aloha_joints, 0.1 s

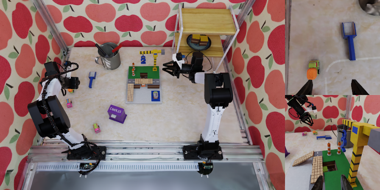R joints 2 121 70 33 -77 -19, 456 -122 159, 18 98 -8, 98 -18 0, 28. L joints 23 92 62 -29 15 22, 382 414 120, 56 -5 -82, -8 -100 1, 60. Camera -177 -2 968, 48 1 -87, 0 -100 -1
[0.397, 1.599, 1.087, -0.507, 0.267, 0.389, 0.65, 0.042, 2.119, 1.215, 0.569, -1.336, -0.330, 0.30]

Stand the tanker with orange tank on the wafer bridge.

[0.476, 1.642, 1.125, -0.574, 0.298, 0.507, 0.65, 0.042, 2.119, 1.215, 0.569, -1.336, -0.330, 0.30]
